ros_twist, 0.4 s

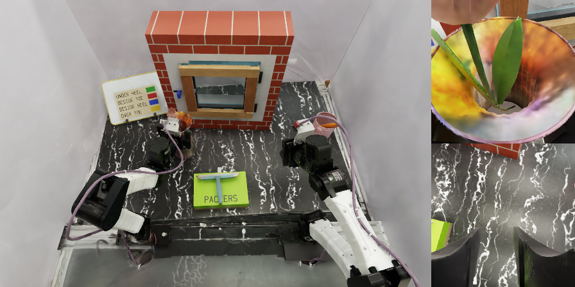R 249 -236 199, 83 22 -51, 25 -97 -2, 41. L 384 166 153, 96 -25 -10, -25 -97 -3, 71. Camera -179 -1 964, 52 3 -85, -1 -100 -4

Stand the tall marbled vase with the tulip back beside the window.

right_twist: {linear: {x: -0.002, y: -0.002, z: 0.004}, angular: {x: 0.02, y: -0.01, z: -0.01}}
right_gripper: {position: 0.042}
left_twist: {linear: {x: 0.003, y: -0.113, z: 0.000}, angular: {x: 0.00, y: 0.00, z: -0.21}}
left_gripper: {position: 0.030}
